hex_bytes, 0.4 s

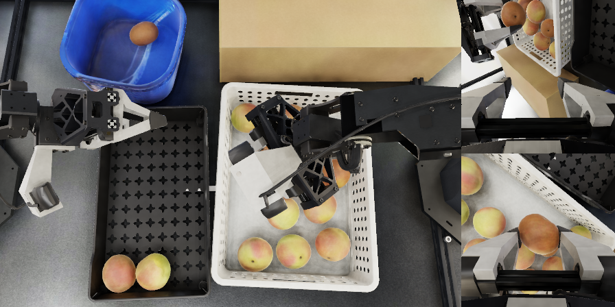R 62 558 143, -35 94 1, -53 -21 82, 41. L -103 495 185, 84 53 14, -54 82 17, 61. Camera 691, 2 96 28, 100 -2 0

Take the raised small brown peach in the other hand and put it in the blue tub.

90983C7727249EEB1B709A056E28749F58F172301F
